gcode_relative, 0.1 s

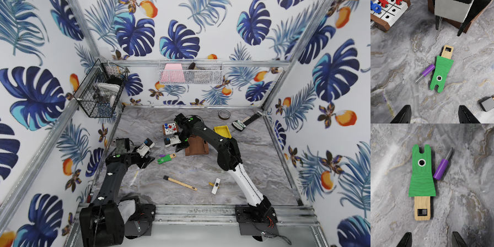R 347 116 70, -18 46 -87, 91 42 3, 42. L 259 250 131, 50 -50 -71, -71 -70 0, 50. Camera -137 54 907, 63 0 -78, 1 -100 0

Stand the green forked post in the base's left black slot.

T1 G91 G1 X-0.3 Y-0.2 Z0.1 A-0.1 B0.0 C0.2 S42.4
T2 G91 G1 X0.0 Y0.0 Z0.0 A0.0 B0.0 C0.0 S50.0
